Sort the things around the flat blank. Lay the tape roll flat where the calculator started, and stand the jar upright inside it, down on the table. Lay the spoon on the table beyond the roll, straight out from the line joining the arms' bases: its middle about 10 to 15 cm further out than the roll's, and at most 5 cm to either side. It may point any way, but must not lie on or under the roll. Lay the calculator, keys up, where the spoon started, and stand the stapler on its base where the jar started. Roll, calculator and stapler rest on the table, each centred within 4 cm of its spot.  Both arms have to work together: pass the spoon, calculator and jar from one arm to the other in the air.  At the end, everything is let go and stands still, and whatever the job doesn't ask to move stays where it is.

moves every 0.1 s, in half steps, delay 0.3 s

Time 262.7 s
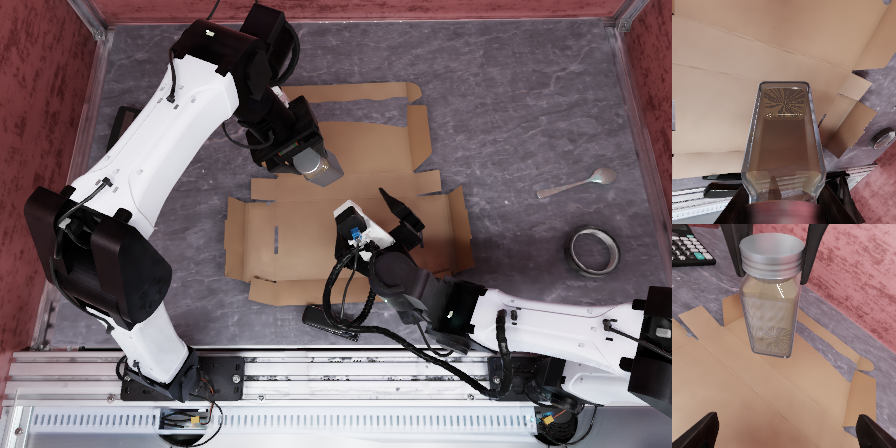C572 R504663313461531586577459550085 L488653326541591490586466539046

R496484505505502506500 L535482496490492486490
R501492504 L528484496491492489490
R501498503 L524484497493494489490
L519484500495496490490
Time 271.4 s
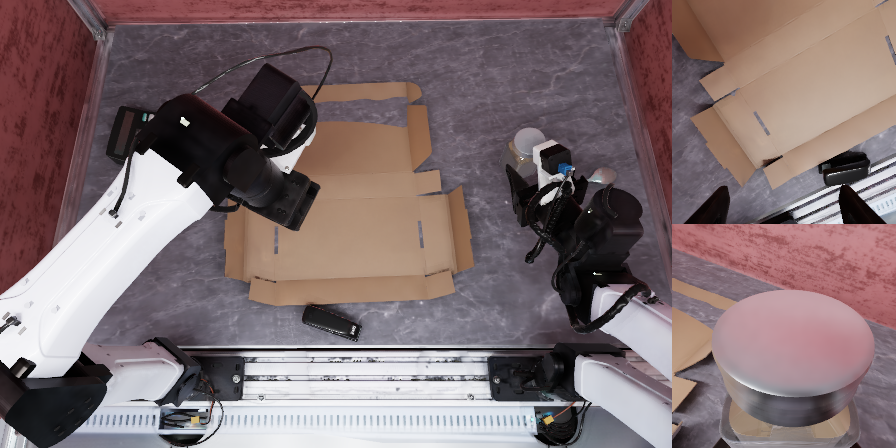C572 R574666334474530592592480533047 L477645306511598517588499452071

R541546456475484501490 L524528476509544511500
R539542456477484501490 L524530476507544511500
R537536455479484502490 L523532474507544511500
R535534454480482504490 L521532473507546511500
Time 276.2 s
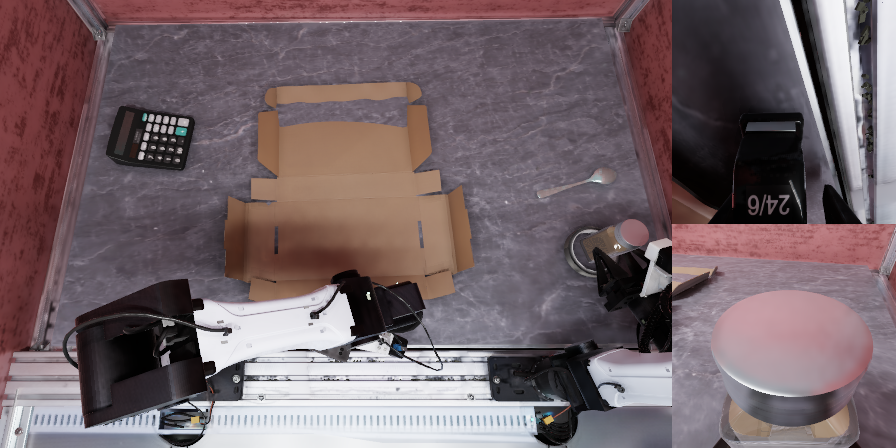C572 R612682303474527593597502526047 L492692268484599506467501405049

R499514497496500492490
R497512497496500492490 L497500501499500502460
R497512497495500494490 L497500501499500502460
R495512496495500494490 L498500499499500502473
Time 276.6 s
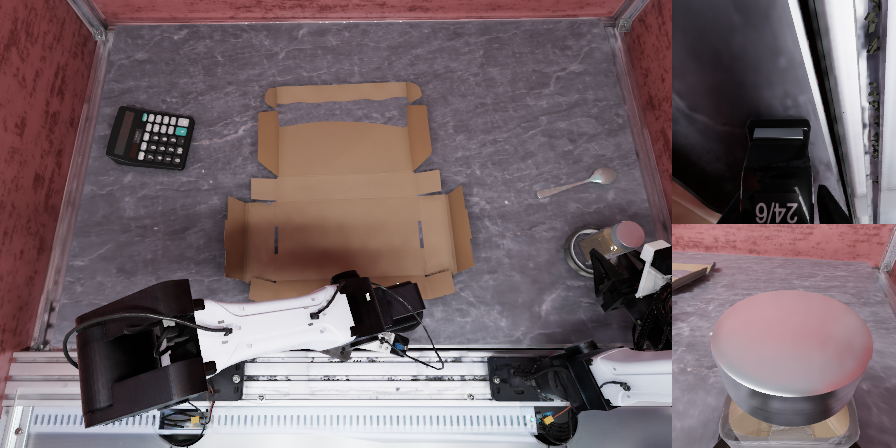C572 R612685303475527593597501526047 L492692268485599507468502405042

R495512496 L498500499500500500473
R494508498 L498500499499500502473
R498504499499500497514 L496470505
R500502500501500498514 L492442512500496500490
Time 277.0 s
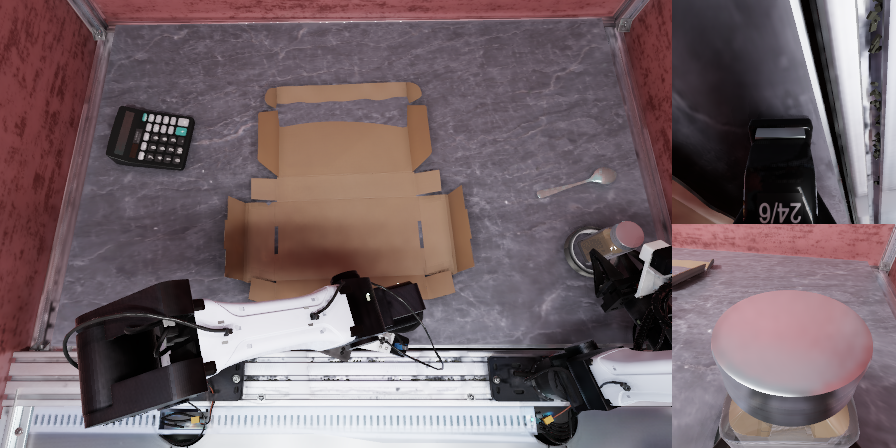C572 R612685303475528593597500526047 L492692269485599507468502405029

R500500500500500500513 L491414516
L495420515
R498500499499500502523 L485426535501490498490
R498500499499500502523 L471440554500486500490
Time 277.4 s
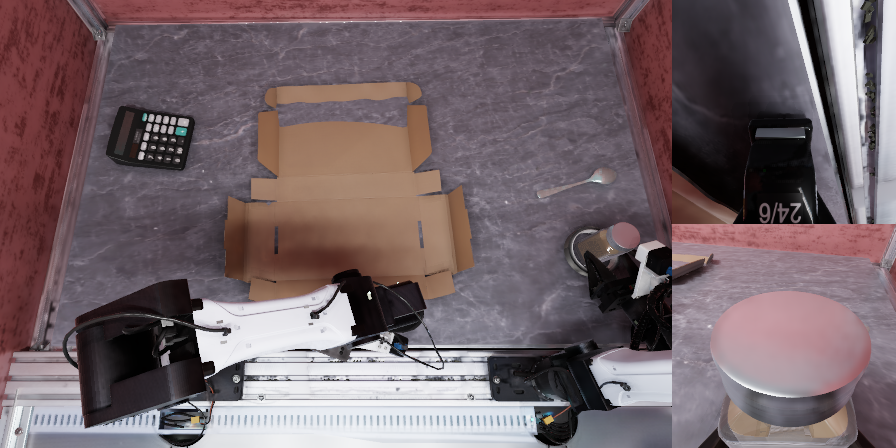C572 R612686303476529593597499526059 L492690269483598507469501405028

R498500499499500502512 L461444572499480502490
L473452554501488498490
L471462552501490496490
L464472556501490496490
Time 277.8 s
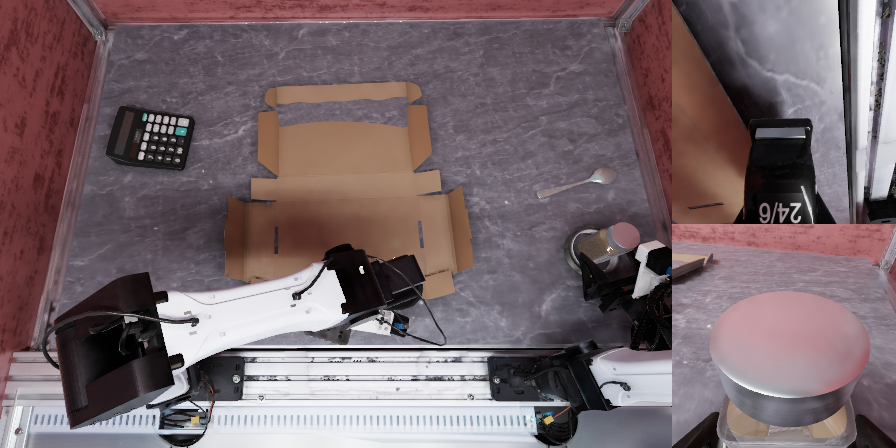C572 R612686303476529593597499526081 L490682275483598505477501403028

L455476570501484496490
L465476558503488497490
L464476554503490497490
L460478555504488495490
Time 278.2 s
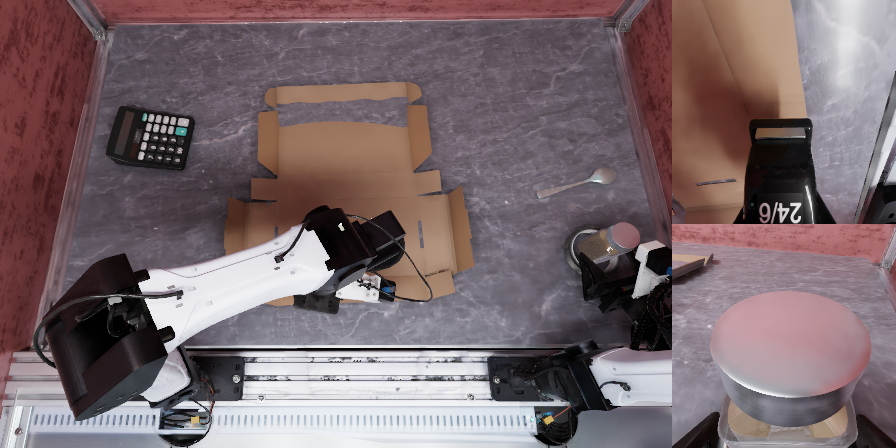C572 R612686303475529592597499526082 L484679284482598503487500401028

L451478564504484495490
L461480553504488495490
R500476500 L459480550506490495490
R501452498496500499500 L453480550506488495490
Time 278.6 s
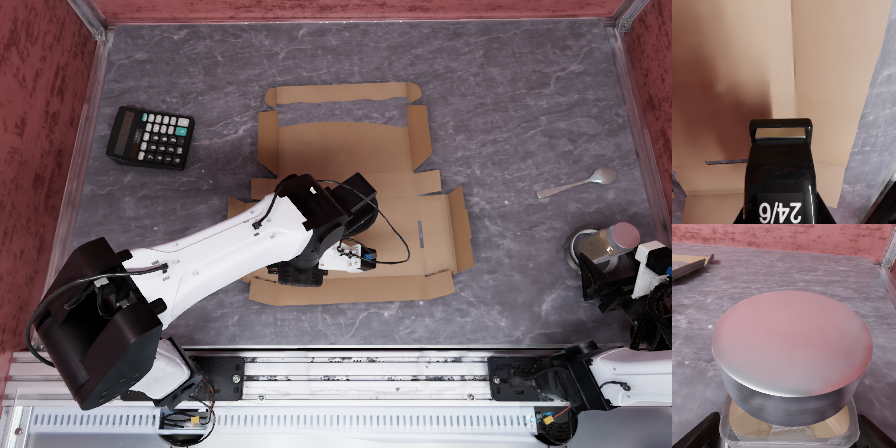C572 R612686303475529592597500526082 L477679293481598501498500400028

R503430499495500496500 L442482559506484495490
R504444499 L453482550506488495490
R498452493487500502500 L452482546508490496490
R493456489481502507500 L448482547508490496490
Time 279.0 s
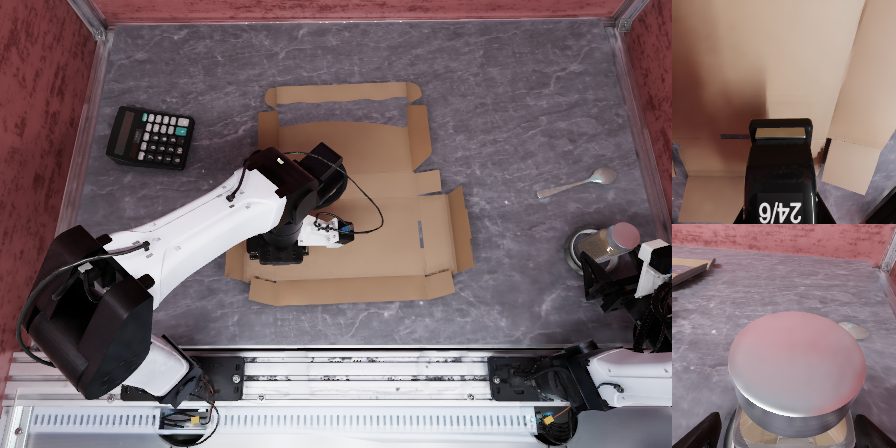C572 R612682303476529593597498526082 L468679300481598498509500400028

R497442489478502504500 L436484551508484496490
R499454489483502501500 L448484545508488496490
R496458486478502504500 L447484542508490496490
R493458483474502504500 L441484540508490496490
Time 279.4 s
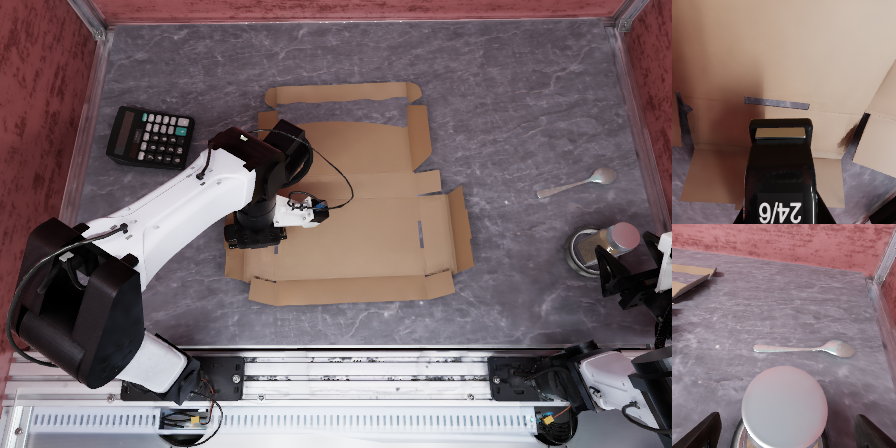C572 R612672302477532592596496526082 L458679306481598495520499402028

R497442482471502499500 L428486543508486496490
R498452487478500497500 L443486537508488496490
R493480487483500501500 L444486533509490499490
R491504489486500506500 L439486529509490499490
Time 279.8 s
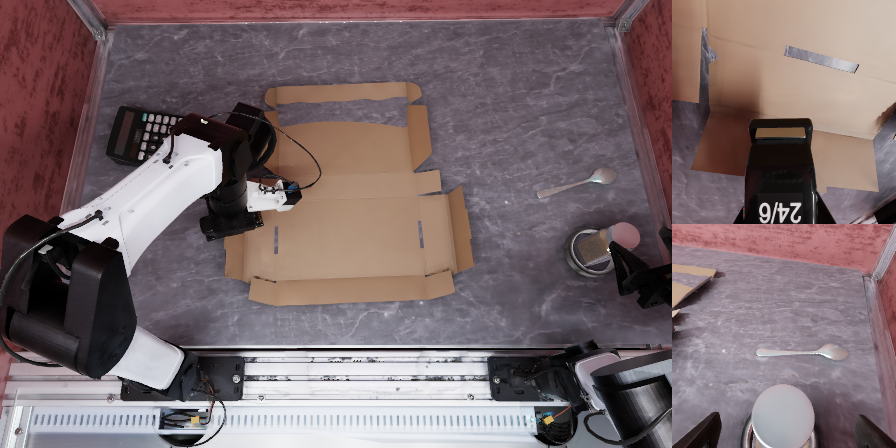C572 R613663301477539589597497526082 L447679310482598493531499405028

R494508492489500503500 L423488531509486499490
R501504496494500500500 L435488526509488499490
R505500497 L435488522508490500490
R507500498 L432488517506490500490
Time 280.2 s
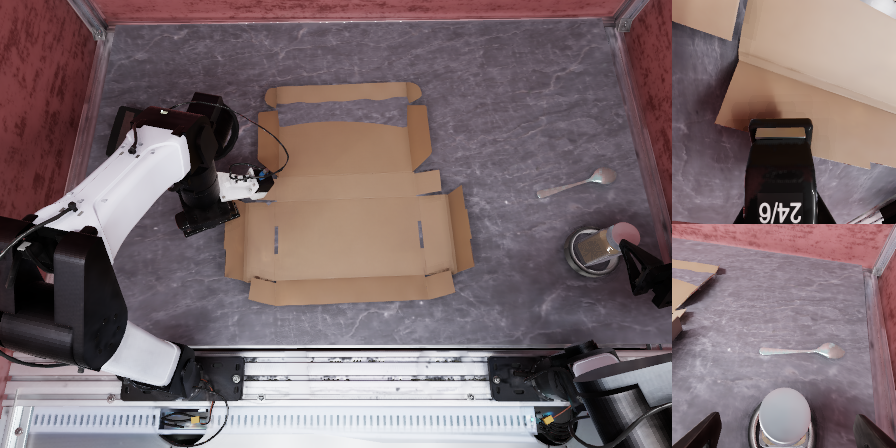C572 R612658300477545586597499526082 L437679312483598492540499409028

R506498500 L418488514506486500490
R506498500 L433488515506488500490
R504498499 L434490511508490500490
L431490506508490500490
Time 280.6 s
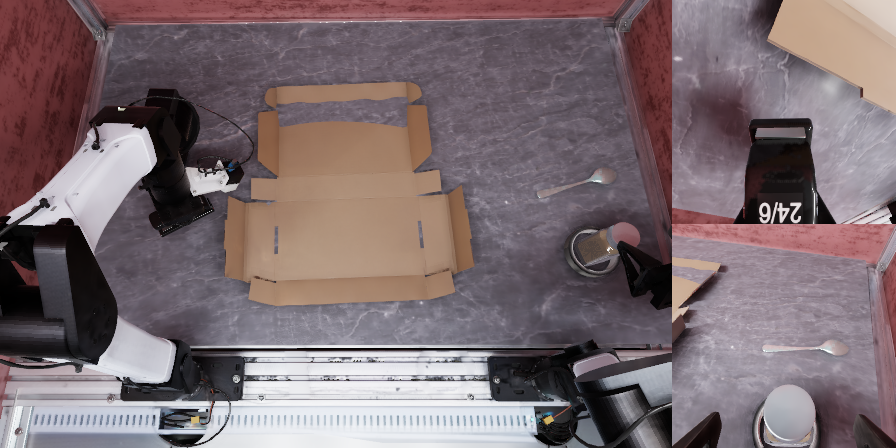C572 R612659300477546586596500526082 L425679313484598490550500413028

L418490502508486500490
L432490502506488500490
L434492496506490502490
L433492492506490502490
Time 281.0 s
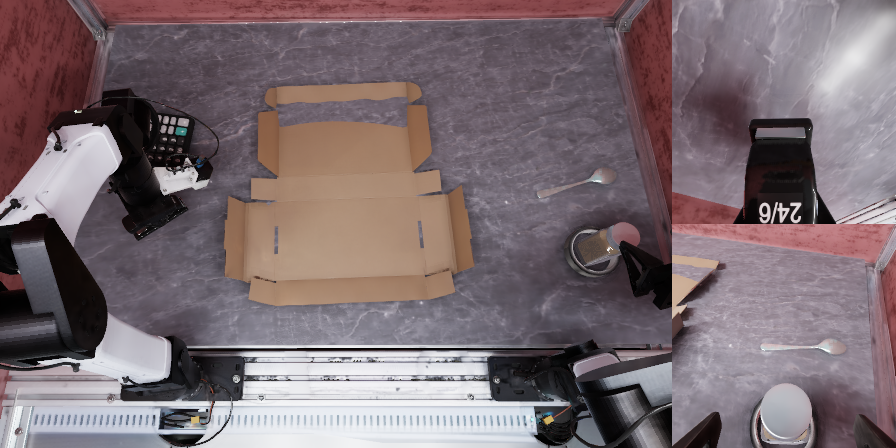C572 R613659300477547585596499526082 L414679312485598489559500419028

L421492486506486502490
L433492488506488502490
L436498484506490502490
L435506480506490502490
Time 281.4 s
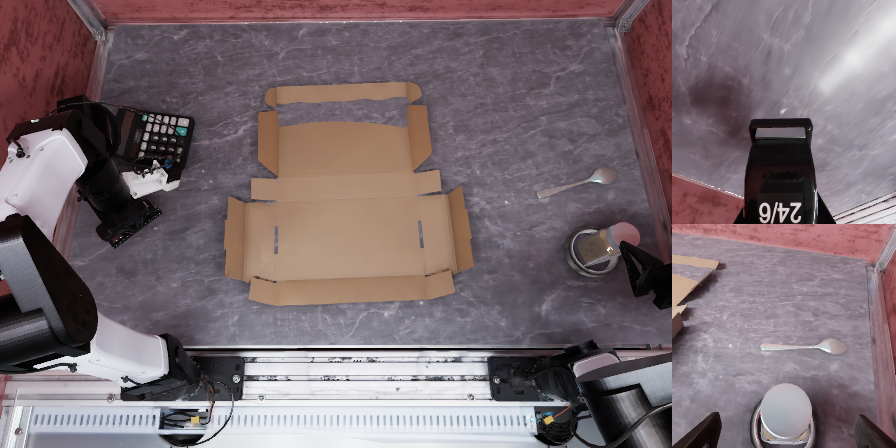C572 R613659300477547585596499527082 L403679309487598488567500426028

L425512472506488502490
L440512477504490501490
L460536488
L475560499503502503490
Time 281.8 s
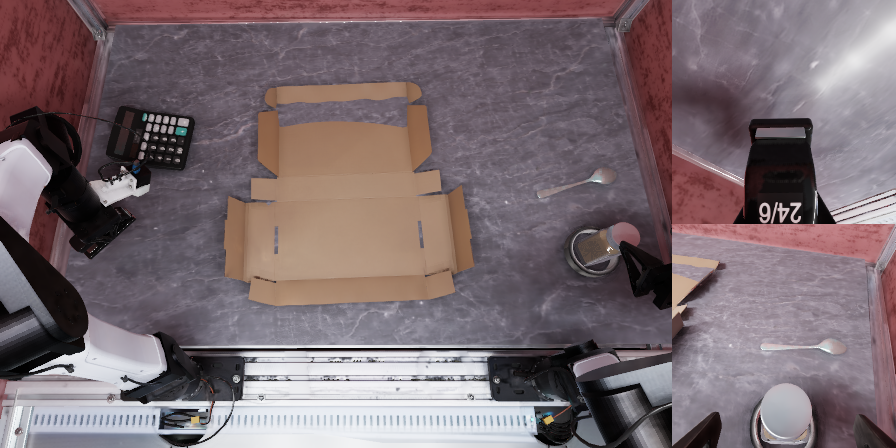C572 R613659300477547585596499527082 L392679304488598488574501433028

L483564501
L482552505
L479532514509502505490
L480514517508502507533
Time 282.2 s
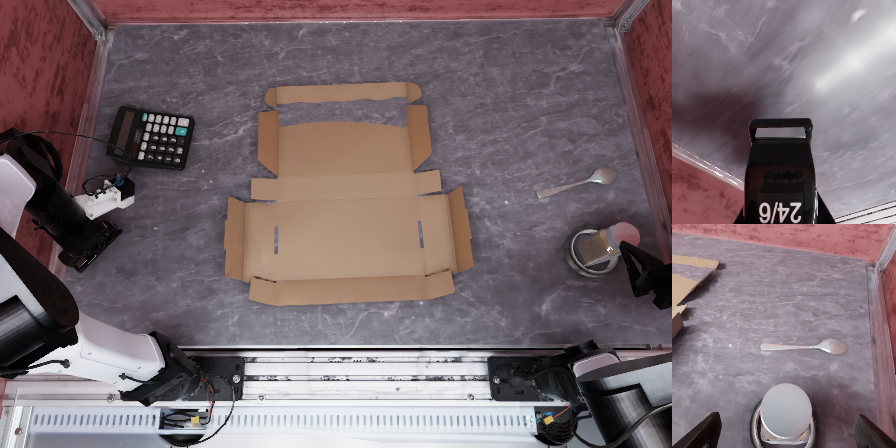C572 R613659300477547585596499527082 L387686300489598486577499437028

L486506512507502504533
L489500507503502503528
L492500504
L493500502
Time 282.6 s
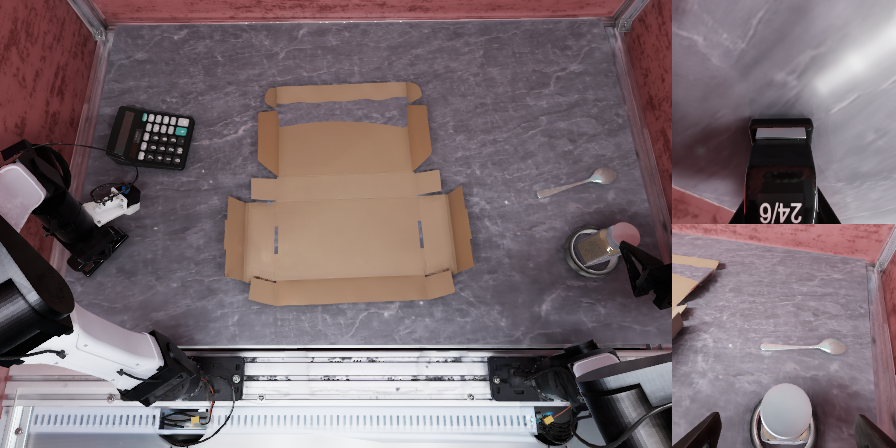C572 R613659300477547585596499527082 L386692300488598487578501437046

L494500505
L495500503
L495470503
L496440501
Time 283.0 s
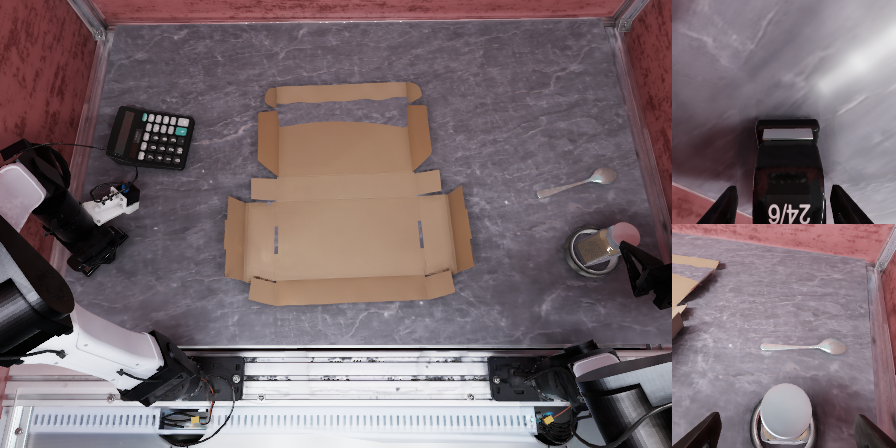C572 R613659300477547585596499527082 L385692301488598487577502437060

L497418501
L500422500
L504424493
L508434488
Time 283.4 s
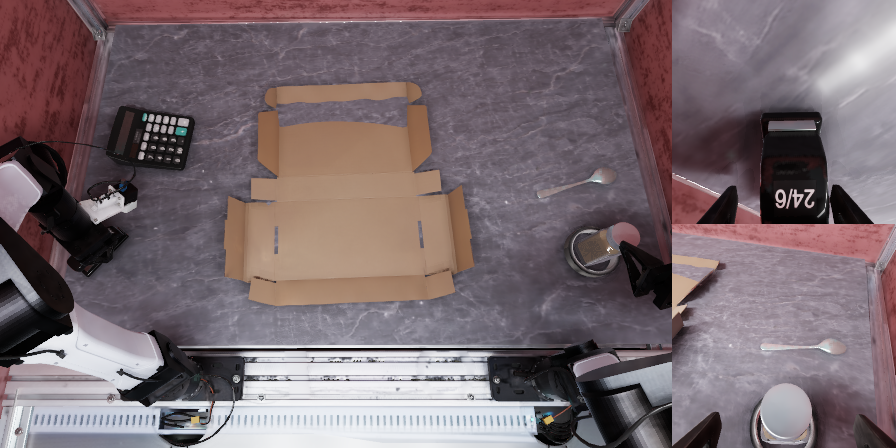C572 R613659300477547585596499527082 L384689301488598487577501436060

L507438490
L507442492
L507446492
L506452494
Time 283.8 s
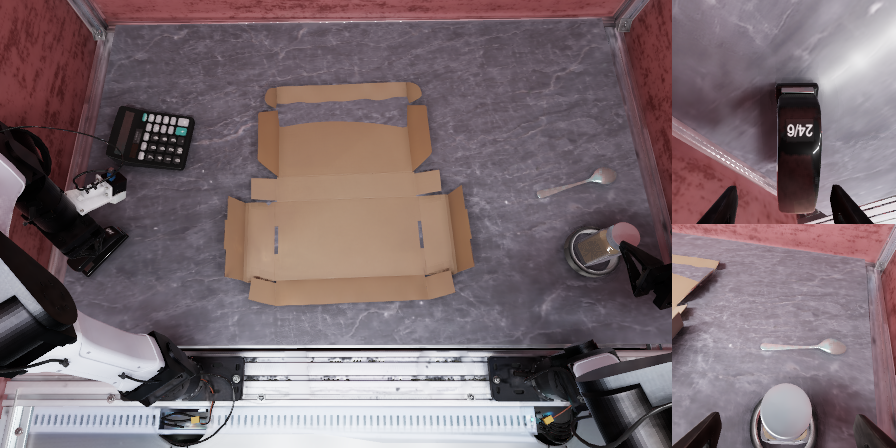C572 R613659300477547585596499527082 L384681302487598488577502436060

L504454495
L504456495
L504456495
L504458495
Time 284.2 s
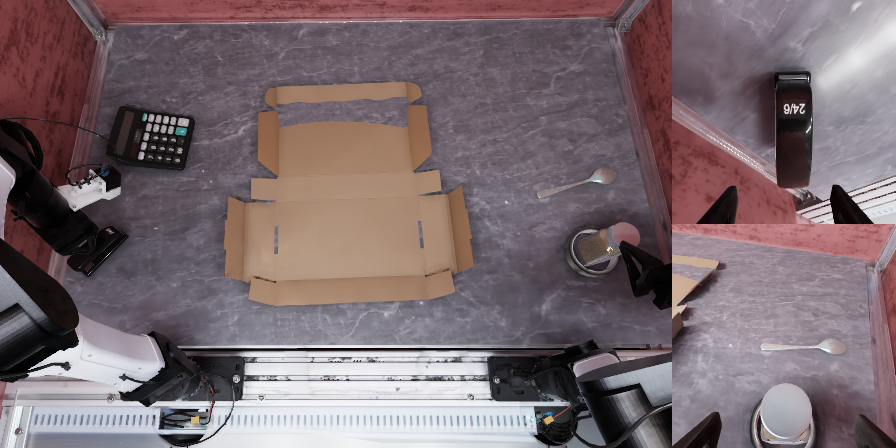C572 R613659300477547585596499527082 L384676302488598487577501436060

L503462497
L503468497
L503472497
L503474497
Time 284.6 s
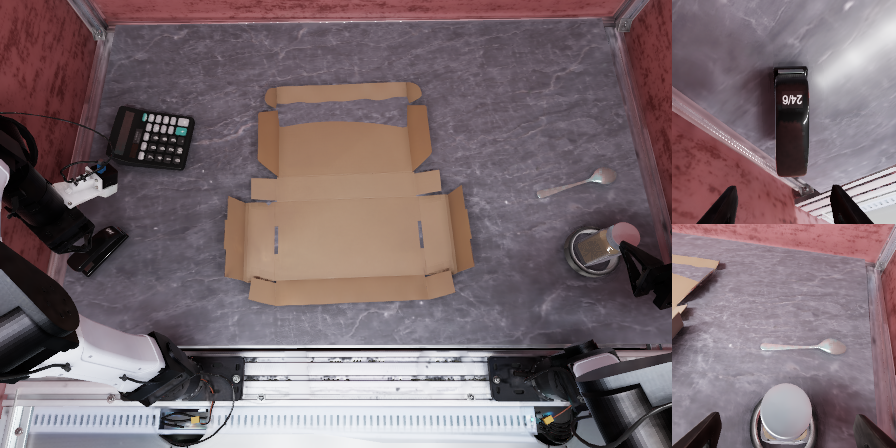C572 R613659300477547585596499527082 L384673301488598487577501436060

L503474499
L503474499
L501478498
L500486500
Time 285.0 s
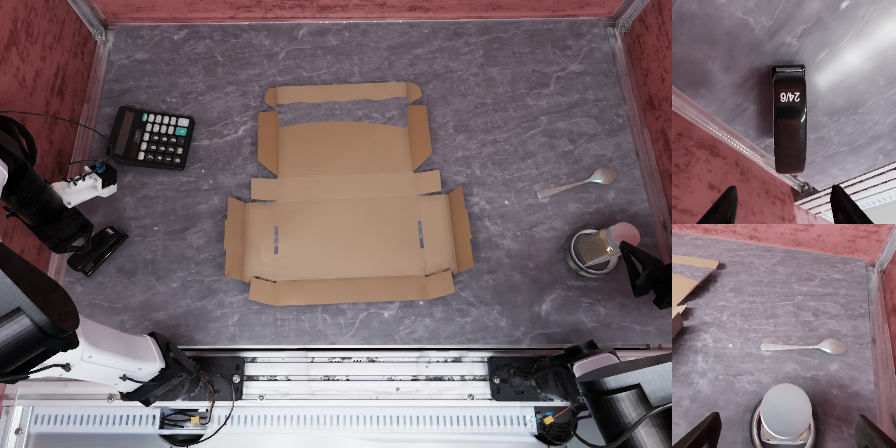C572 R613659300477547585596499527082 L384673301488598486577500436060

hold
hold
hold
hold
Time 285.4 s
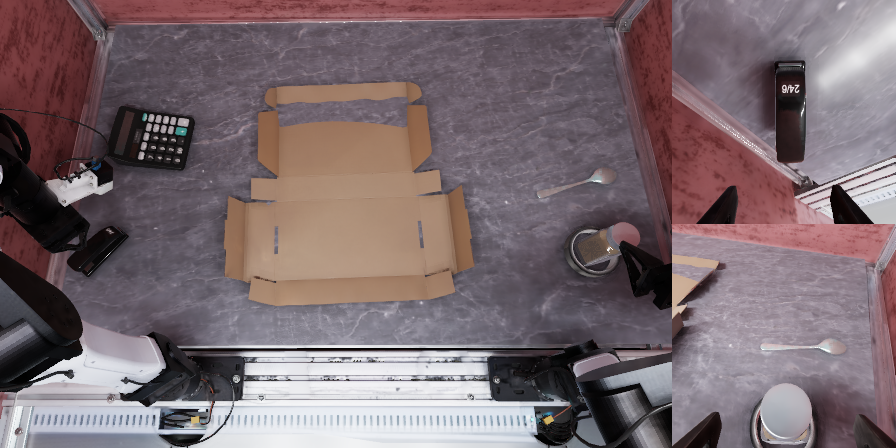C572 R613659300477547585596499527082 L385669301487598488577503436060

hold
hold
hold
hold
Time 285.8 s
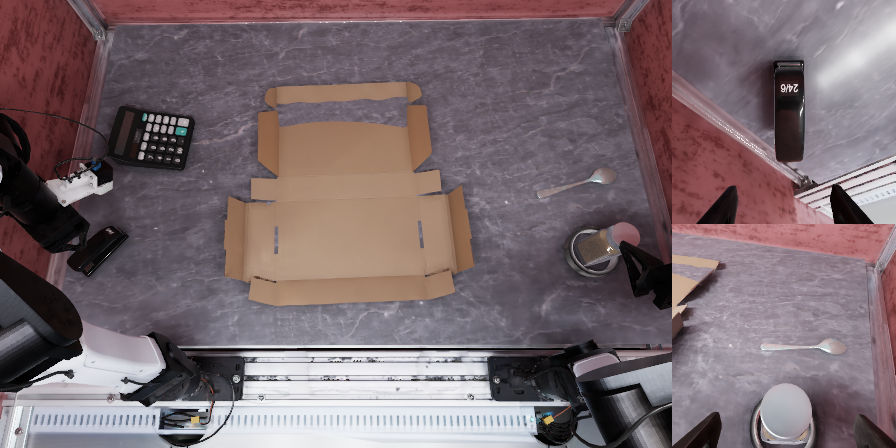C572 R613659300477547585596499527082 L385669301487598488577502436060

hold
hold
hold
hold
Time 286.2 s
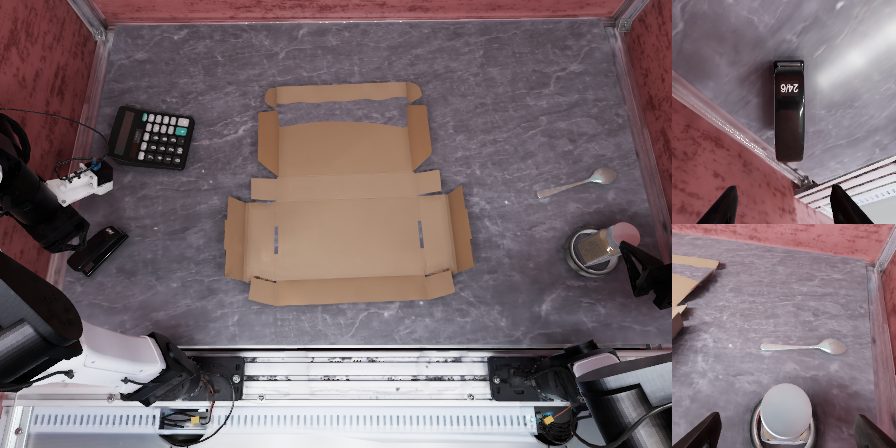C572 R613659300477547585596499527082 L385669301487598488577502436060

hold
hold
hold
hold
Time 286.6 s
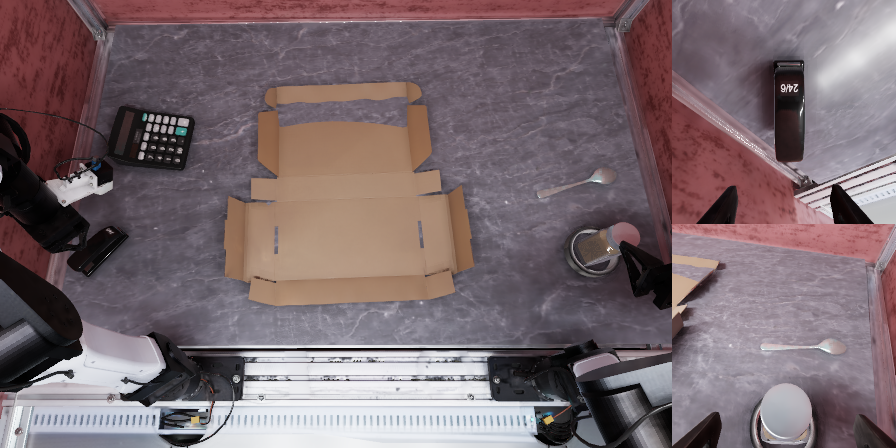C572 R613659300477547585596499527082 L385669301487598488577502436060

done
